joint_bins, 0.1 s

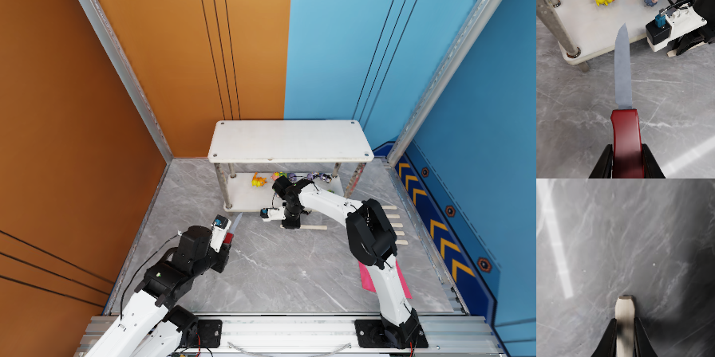R joints 37 130 104 -58 -4 -50, 356 -16 14, 2 11 -99, 100 -4 2, 16. L joints -25 42 34 -38 0 0, 219 200 141, 63 -30 -71, -44 -90 0, 26. Camera -53 58 797, 64 0 -77, 0 -100 -1

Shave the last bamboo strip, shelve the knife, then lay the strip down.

128 126 135 120 128 128 0 128 128 128 128 128 128 0
